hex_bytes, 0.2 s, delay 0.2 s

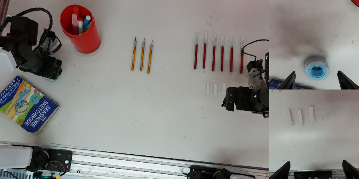R 331 632 71, 0 100 -2, 99 -1 -11, 92. L -300 704 203, 0 100 8, 97 2 -25, 73. Camera 746, 0 98 18, 100 0 0

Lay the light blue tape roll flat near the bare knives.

8058017FD8008008000067E180685A7F57A880033F
